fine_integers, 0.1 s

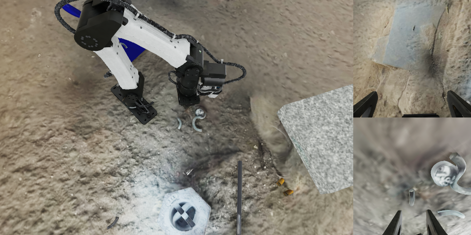R -133 -257 37, 2 -1 -100, 59 81 0, 32. L 280 439 308, 46 -2 -89, -2 -100 1, 94. Camera 151 -13 772, -27 -28 -92, -72 69 0
-13342,-25681,3675,9634,29619,-83,3165,27956,43885,30850,30380,-273,7333,9400

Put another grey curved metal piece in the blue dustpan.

-13670,-25873,3655,9900,29592,-104,3126,27946,43870,30865,30374,-287,7339,9400
